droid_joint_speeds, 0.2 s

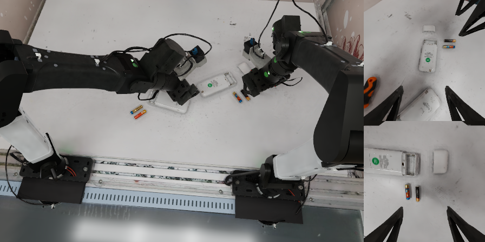R joints 3 88 55 -45 -6 -30, 297 -271 68, 20 13 -97, 56 -83 0, 80. L joints -53 101 59 -6 0 0, 273 -58 85, 41 -53 -74, -80 -61 -1, 77. Camera -112 -70 700, 39 3 -92, 8 -100 0

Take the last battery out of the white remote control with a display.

[-0.01, 0.00, 0.01, -0.02, -0.01, -0.02, 0.14, 0.00, 0.01, -0.01, 0.02, 0.01, -0.03, 0.17]
